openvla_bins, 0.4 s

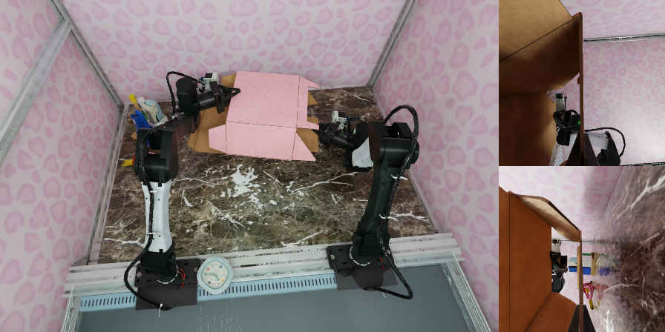R 235 -146 985, -85 -44 28, 4 48 88, 2. L -44 -266 938, 94 -32 15, -3 -48 -88, 2. Camera 869, -3 -52 -85

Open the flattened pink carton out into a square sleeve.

136 112 137 126 132 137 0 129 139 118 124 132 133 0
